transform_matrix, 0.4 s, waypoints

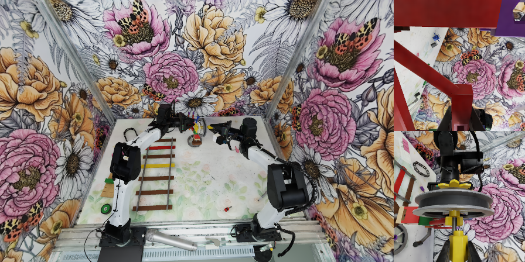R 427 -114 270, 44 90 -6, 38 -12 92, 19. L 517 -30 215, 21 -95 -22, 39 -12 91, 16. Camera -98 -26 885, 63 -1 -77, -3 -100 0
right matrix: -0.815 0.382 0.435 0.427 0.423 -0.119 0.898 -0.114 0.395 0.916 -0.064 0.270; gripper: 0.019
left matrix: 0.896 0.394 0.207 0.517 0.274 -0.123 -0.954 -0.030 -0.350 0.911 -0.218 0.215; gripper: 0.016

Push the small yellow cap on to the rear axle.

right matrix: -0.784 0.403 0.471 0.435 0.464 -0.123 0.877 -0.121 0.412 0.907 -0.090 0.259; gripper: 0.000
left matrix: 0.894 0.396 0.208 0.517 0.276 -0.122 -0.953 -0.028 -0.352 0.910 -0.218 0.215; gripper: 0.000
